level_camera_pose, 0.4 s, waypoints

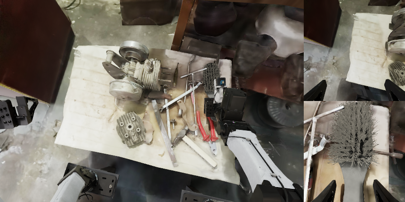R 261 705 216, 10 77 63, 99 -13 1, 61. L -358 453 129, -1 83 56, 100 -1 4, 95. Camera 751, 0 96 29, 100 0 0
R565676304510577563599487501061 L410613282499583556600499504095

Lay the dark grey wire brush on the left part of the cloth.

R566681303511579560599486499060 L410613282498582557600499505095
